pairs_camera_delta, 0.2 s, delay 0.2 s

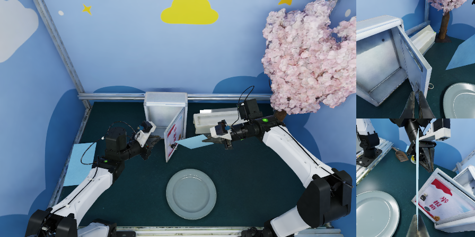R 104 81 743, -93 26 28, -16 -93 33, 1. L -86 80 802, 72 -28 64, 64 62 -46, 6. Camera 895, 1 -64 -76

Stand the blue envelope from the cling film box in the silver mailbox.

R: rotation rx=+0.1 ry=+0.0 rz=+0.0 grip=-1 | L: position x=-6 y=+2 z=-45 rotation rx=+9.0 ry=+11.2 rz=+9.1 grip=+23
